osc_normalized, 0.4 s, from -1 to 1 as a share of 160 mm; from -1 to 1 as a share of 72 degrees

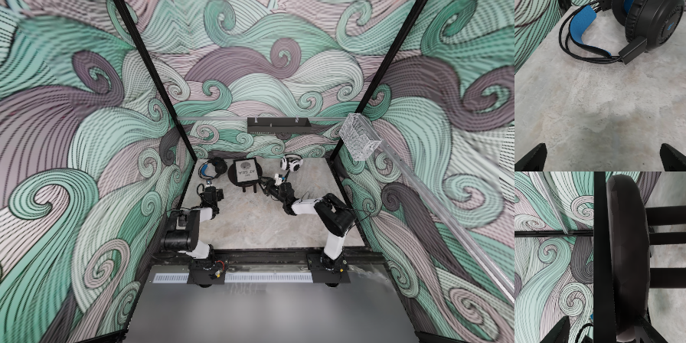R 389 40 189, 68 74 -1, -1 -1 -100, 50. L 383 353 75, 81 29 -50, 29 -95 -8, 88. Camera -121 57 878, 64 0 -76, 0 -100 0

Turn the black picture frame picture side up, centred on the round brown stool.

[-0.136, -0.122, -0.014, 0.000, 0.000, 0.004, -0.39, 0.000, 0.000, 0.000, 0.000, 0.000, 0.000, -1.00]
